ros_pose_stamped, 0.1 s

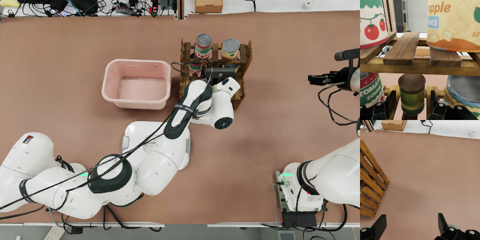R 343 -510 351, 57 11 -82, 19 -98 0, 82. L 497 -146 185, 93 0 -36, -1 -100 0, 58. Camera -78 6 1063, 33 1 -94, 0 -100 -1
right_pose: {position: {x: 0.3433, y: -0.5105, z: 0.3509}, orientation: {x: -0.949, y: -0.092, z: -0.301, w: 0.028}}
right_gripper: {position: 0.0823}
left_pose: {position: {x: 0.4966, y: -0.1457, z: 0.1851}, orientation: {x: 0.826, y: -0.003, z: 0.564, w: 0.000}}
left_gripper: {position: 0.0581}

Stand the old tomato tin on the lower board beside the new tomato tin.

right_pose: {position: {x: 0.3434, y: -0.5107, z: 0.3511}, orientation: {x: -0.949, y: -0.092, z: -0.301, w: 0.028}}
right_gripper: {position: 0.0825}
left_pose: {position: {x: 0.4344, y: -0.1335, z: 0.2067}, orientation: {x: 0.831, y: 0.006, z: 0.556, w: -0.006}}
left_gripper: {position: 0.0583}
